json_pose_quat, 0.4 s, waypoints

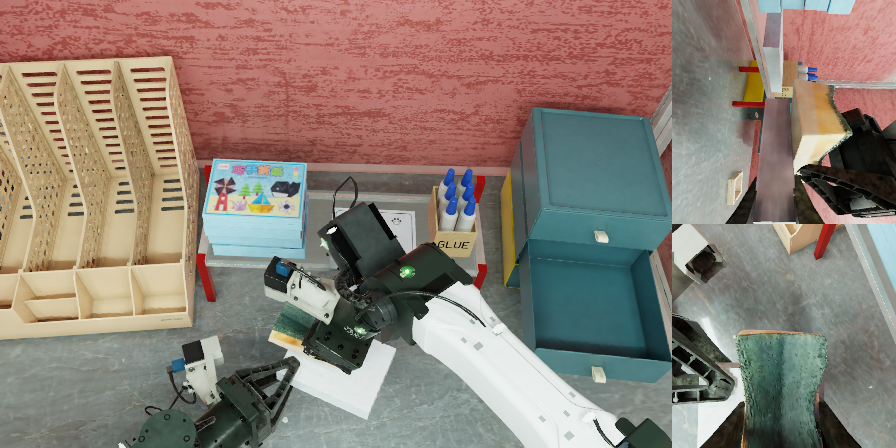R 332 -6 182, 16 42 -89, 93 -37 -1, 47. L 293 32 158, 71 -70 -5, 4 -3 100, 23. Camera -22 -14 925, 58 -1 -82, 2 -100 2
{"right": {"position": [0.332, -0.006, 0.182], "rotation": [0.135, -0.807, -0.543, -0.189], "gripper": 0.047}, "left": {"position": [0.293, 0.032, 0.158], "rotation": [0.635, 0.668, 0.284, 0.264], "gripper": 0.023}}

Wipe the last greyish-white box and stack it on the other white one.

{"right": {"position": [0.294, -0.073, 0.186], "rotation": [0.141, -0.815, -0.530, -0.187], "gripper": 0.042}, "left": {"position": [0.295, 0.042, 0.177], "rotation": [0.656, 0.650, 0.270, 0.271], "gripper": 0.000}}
